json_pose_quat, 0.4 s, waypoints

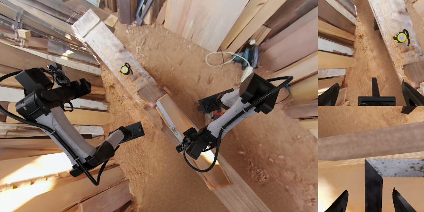R -145 -49 36, -6 30 -95, 98 21 0, 64. L 270 352 295, 43 0 -90, 1 -100 1, 92. Camera 0 1 850, 12 6 -99, -33 -94 -10
{"right": {"position": [-0.145, -0.049, 0.036], "rotation": [0.121, -0.623, -0.767, -0.097], "gripper": 0.064}, "left": {"position": [0.270, 0.352, 0.295], "rotation": [0.003, 0.975, 0.003, 0.223], "gripper": 0.092}}

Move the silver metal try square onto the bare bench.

{"right": {"position": [-0.141, -0.049, 0.033], "rotation": [0.113, -0.624, -0.767, -0.095], "gripper": 0.023}}
